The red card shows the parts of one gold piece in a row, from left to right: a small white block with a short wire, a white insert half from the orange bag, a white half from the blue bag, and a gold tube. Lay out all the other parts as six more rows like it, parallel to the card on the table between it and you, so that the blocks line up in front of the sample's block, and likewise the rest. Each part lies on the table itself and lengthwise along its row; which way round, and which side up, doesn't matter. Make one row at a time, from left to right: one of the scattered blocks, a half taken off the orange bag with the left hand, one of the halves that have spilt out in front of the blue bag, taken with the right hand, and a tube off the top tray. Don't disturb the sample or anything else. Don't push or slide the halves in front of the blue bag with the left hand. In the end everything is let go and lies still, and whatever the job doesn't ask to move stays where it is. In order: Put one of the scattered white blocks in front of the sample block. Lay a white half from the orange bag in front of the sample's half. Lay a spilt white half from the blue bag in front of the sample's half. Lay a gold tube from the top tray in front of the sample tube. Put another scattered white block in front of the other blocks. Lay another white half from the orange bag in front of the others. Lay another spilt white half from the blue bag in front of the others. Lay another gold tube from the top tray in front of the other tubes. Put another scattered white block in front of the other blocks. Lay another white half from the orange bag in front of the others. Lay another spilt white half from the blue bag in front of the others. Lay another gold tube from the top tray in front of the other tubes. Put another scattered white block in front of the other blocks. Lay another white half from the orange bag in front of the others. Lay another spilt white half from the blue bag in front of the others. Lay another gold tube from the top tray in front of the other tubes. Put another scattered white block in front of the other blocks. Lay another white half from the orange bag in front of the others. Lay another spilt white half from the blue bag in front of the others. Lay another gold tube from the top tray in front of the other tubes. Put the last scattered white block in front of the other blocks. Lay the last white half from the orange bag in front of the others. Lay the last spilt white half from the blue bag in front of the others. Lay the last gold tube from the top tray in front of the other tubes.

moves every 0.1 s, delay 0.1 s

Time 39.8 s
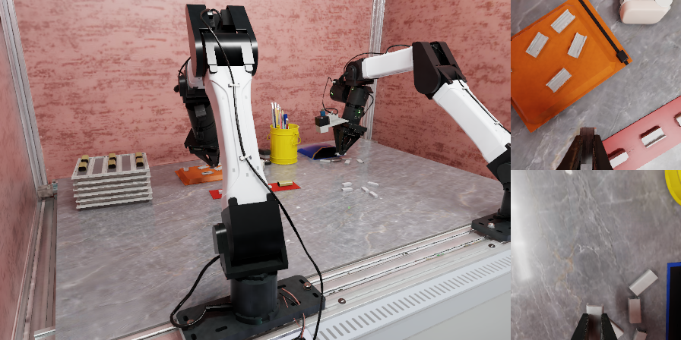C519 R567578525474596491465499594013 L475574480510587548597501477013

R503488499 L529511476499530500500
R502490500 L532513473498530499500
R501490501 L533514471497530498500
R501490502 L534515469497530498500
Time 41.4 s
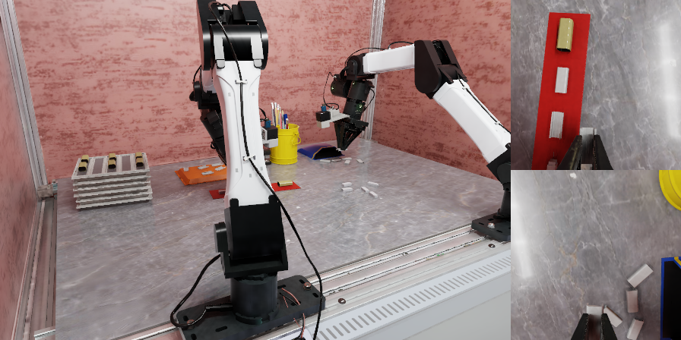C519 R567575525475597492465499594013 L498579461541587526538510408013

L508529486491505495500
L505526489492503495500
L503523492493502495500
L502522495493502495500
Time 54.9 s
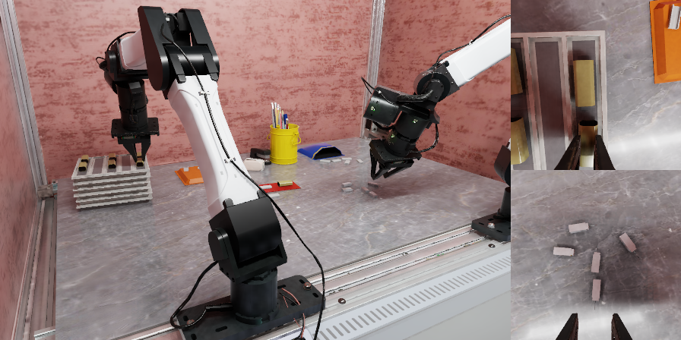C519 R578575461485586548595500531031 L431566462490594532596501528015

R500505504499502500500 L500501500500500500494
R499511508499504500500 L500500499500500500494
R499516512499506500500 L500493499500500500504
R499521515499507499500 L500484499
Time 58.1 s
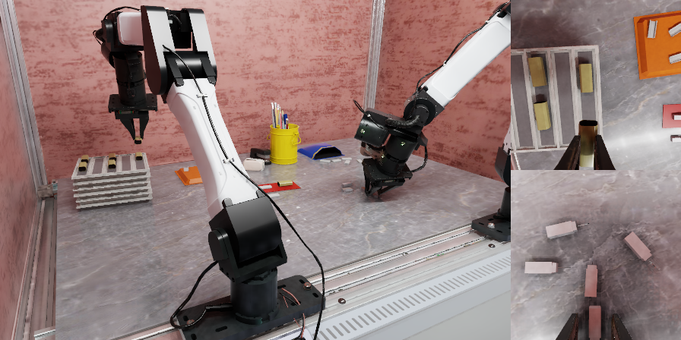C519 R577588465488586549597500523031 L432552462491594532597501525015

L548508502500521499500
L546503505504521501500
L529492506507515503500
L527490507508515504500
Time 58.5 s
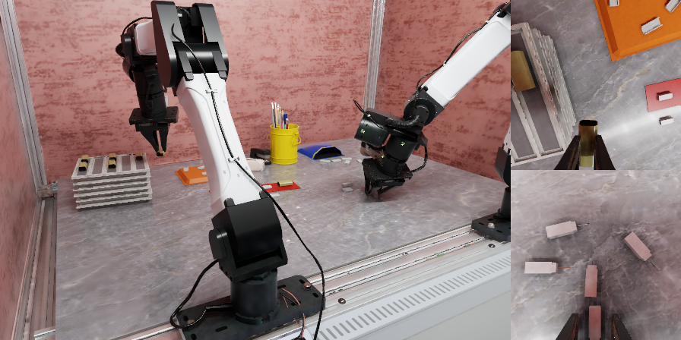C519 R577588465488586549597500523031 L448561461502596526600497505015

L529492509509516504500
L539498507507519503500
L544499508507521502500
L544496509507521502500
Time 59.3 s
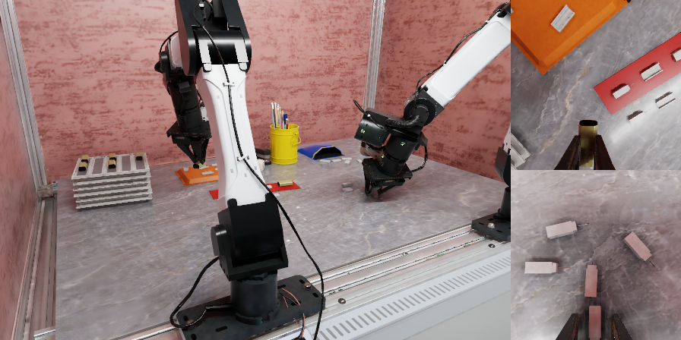C519 R576587465488586549597500523031 L469568464511596527596498471015

L543494505506521501500
L544495504506520500500
L544495503506520500500
L545496501505520500500
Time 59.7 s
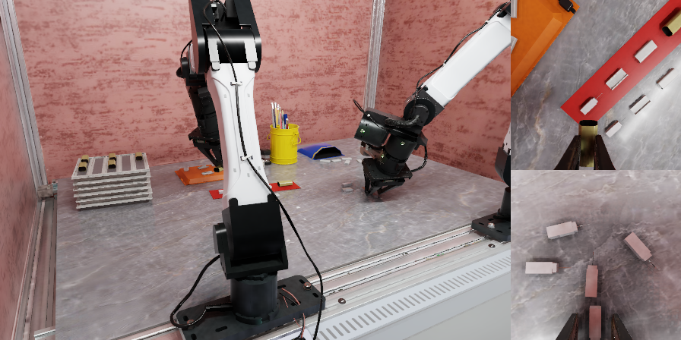C519 R576587465488586549597500523031 L482571465516595525588498452015

L545495501505520500500
L546495501505521499500
L546497500505521499500
L546500498504520499500
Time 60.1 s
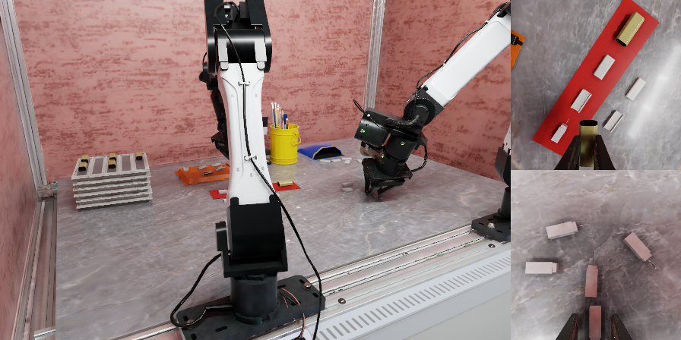C519 R576587465488586549597500523031 L497573466522595523575499434015

L547503497503520499500
L547506497502520499500
L546508497502520498500
L545514496501520498500
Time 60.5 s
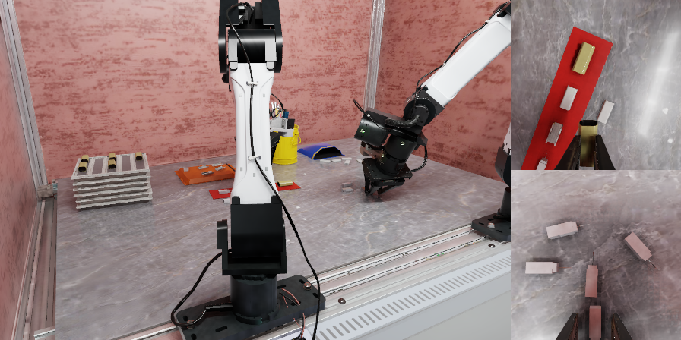C519 R576587465488586549597500523031 L510574466525595521562501421015

L542517497500519498500
L530513497500514499500
L526512499500514499500
L522508502502513498500
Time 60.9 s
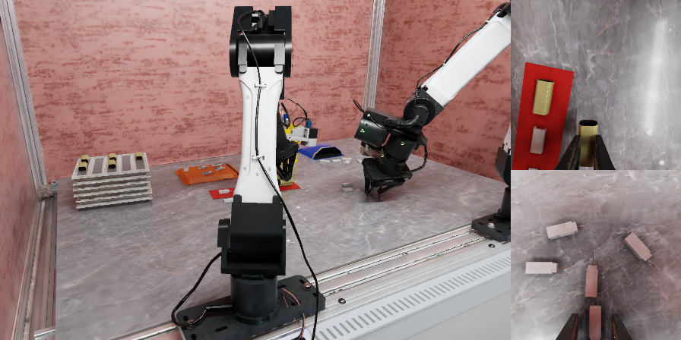C519 R576587465488586549597500523031 L521579465528595515547499412015

L521508503502512498500
L518510501501511498500
L513509501501509498500
L509508502502507498500
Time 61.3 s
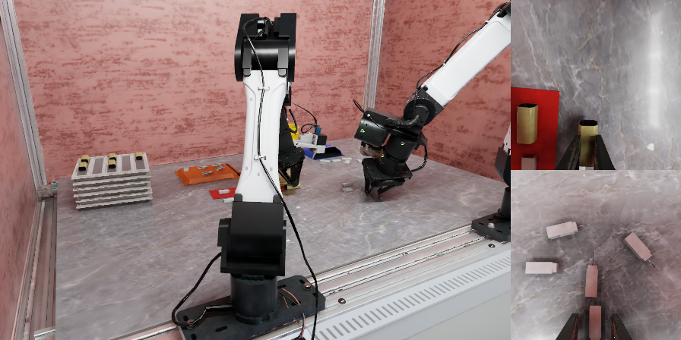C519 R576587465488586549597500523031 L526584466530595511537499407015

L505506503502505498500
L503504504502504498500
L500505504501503498500
L499505504
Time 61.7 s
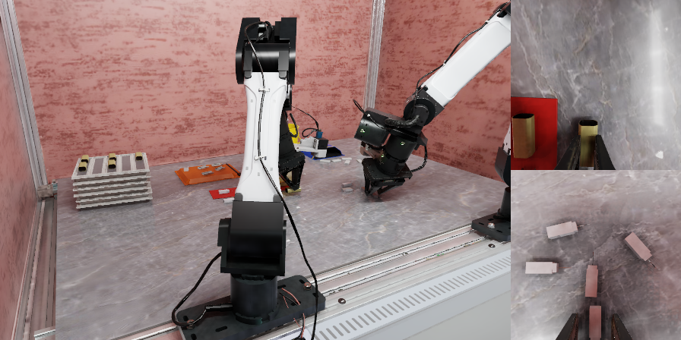C519 R576587465488586549597500523031 L526586466530595511534500406015

L499503505
L499500504
L499499503
hold
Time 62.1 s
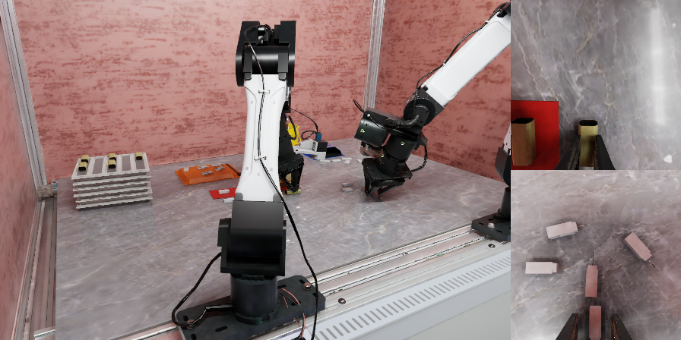C519 R576587465488586549597500523031 L525587467530595511533501406015

hold
hold
hold
hold
hold
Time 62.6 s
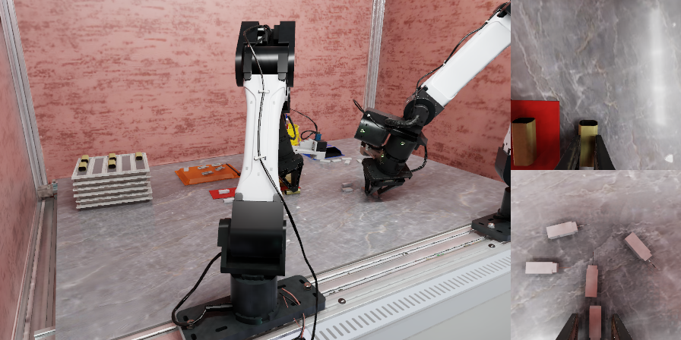C519 R576587465488586549597500523031 L525587468531594511532500405015

hold
hold
hold
hold
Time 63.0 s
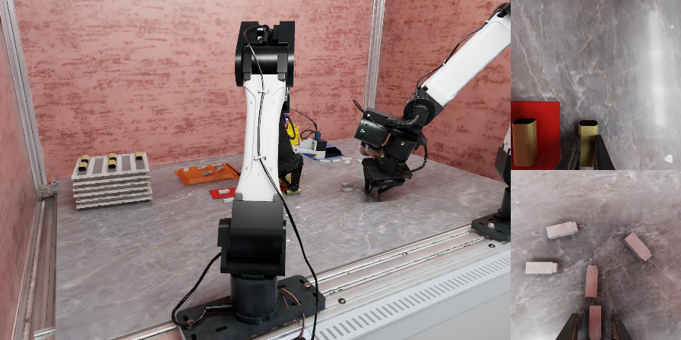C519 R576587465488586549597500523031 L526587468532594511532500405015

L500499500500499500521
L501498500500499500521
L501487500500499500514
L501475500
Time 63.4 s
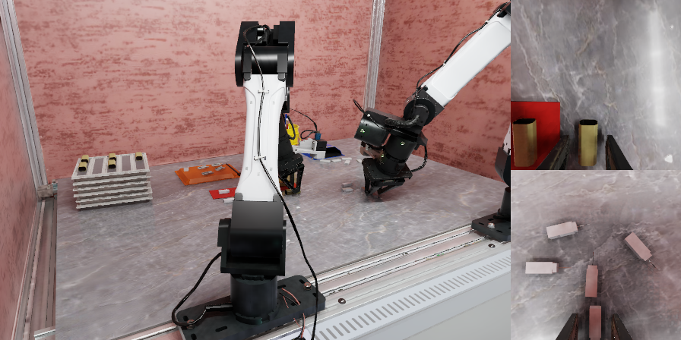C519 R576587465488586549597500523031 L526586468532594511532500405035

L492468504500494499500
L483466504500489497500
L471472506500483496500
L464476508500479495500
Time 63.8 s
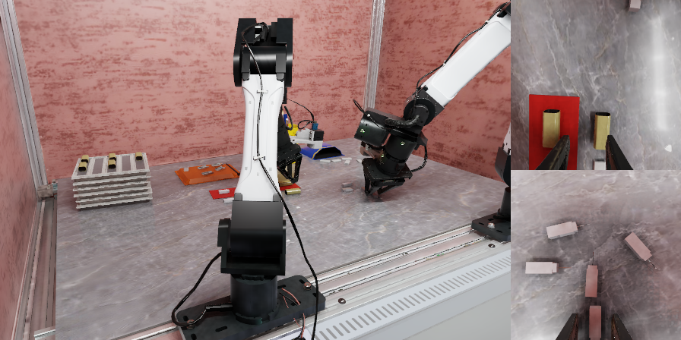C519 R576587465488586549597500523031 L523581471533593514537501407035

L463476512503477495500
L465475516505477495500
L466476518506477495500
L466477520507477495500
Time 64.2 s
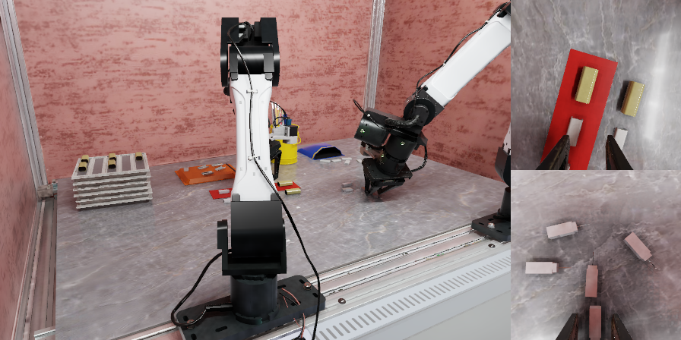C519 R576587465488586549597500523031 L510580474533592520557498418035

L465478521508477496500
L464478522508477496500
L464479523508476496500
L463480524508476497500
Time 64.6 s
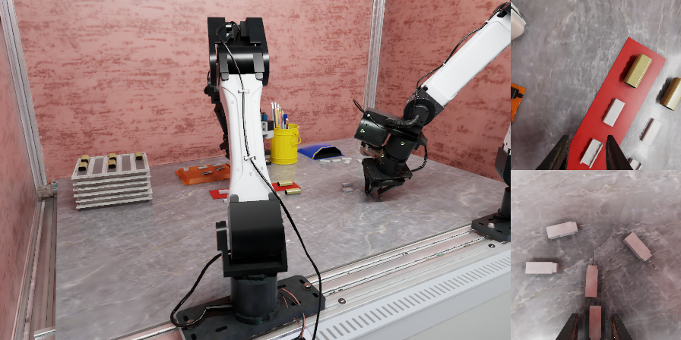C519 R576587465488586549597500523031 L498579479530590530574498433035

R500501500500500500475 L462481525509476497500
R500502500500500500475 L461483525509476498500
R500503500500500500488 L460487524508476498500
R500503500 L458489525508475499500
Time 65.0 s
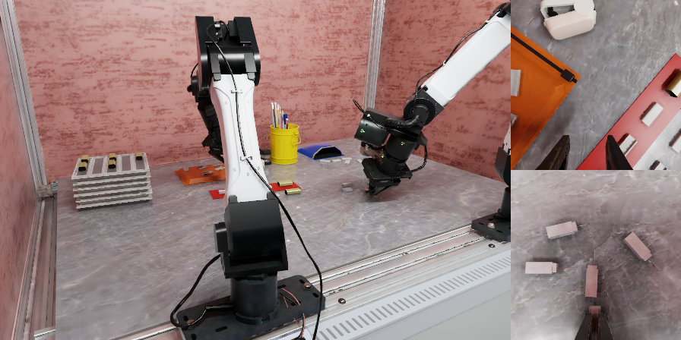C519 R576587465488586549597500523008 L486576484525587542587498451035

R500502500 L457491526508475500500
R500501500 L456495525507474500500
R500493500 L456497524506474500500
R501485500 L454496524507474501500
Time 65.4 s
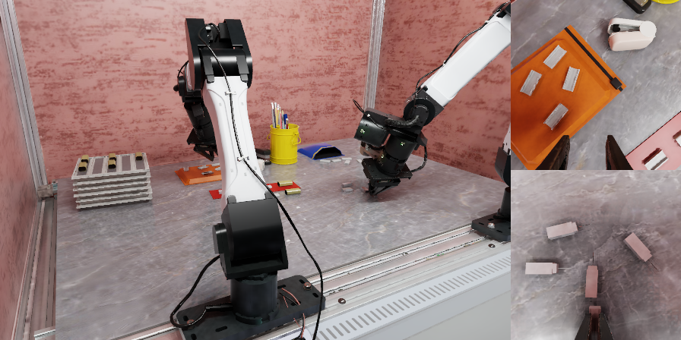C519 R576587465488586549597500523008 L475574490516584552596498472035

R501477500 L455495523507475501500
R501472501 L458493521507476502500
R502474501 L465493518506480502500
R504480500 L471494516506482502500
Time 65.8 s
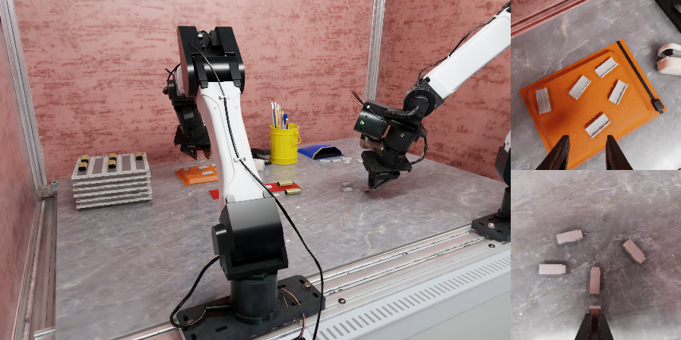C519 R575582465488586549597501523008 L463574496505581558600498493035

R506485499 L475495514505483502500
R505488499 L476495512505485502500
R503488500 L478495511504486503500
R502488501 L480495509504488503500
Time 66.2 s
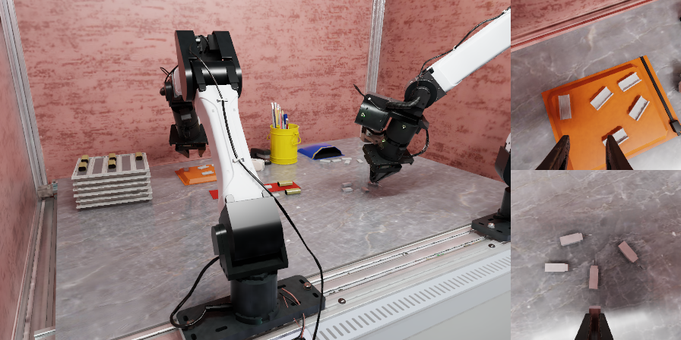C519 R576579465489586549597499523008 L458574499498580560600498506035

R502489501 L481495509504489503500
R501489501 L482495508504489503500
R501490501 L482495508504489503500
R501490501 L482495508504490503500
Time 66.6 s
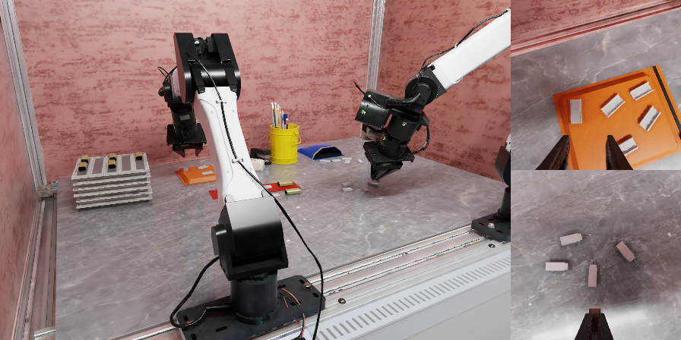C519 R577577465489587549597499523008 L455574500493579561599498513035

R501491501 L485494507504492503500
R500492501 L488494506503494503500
R500492502 L490495505503495503500
R500493502 L491495505503495504500
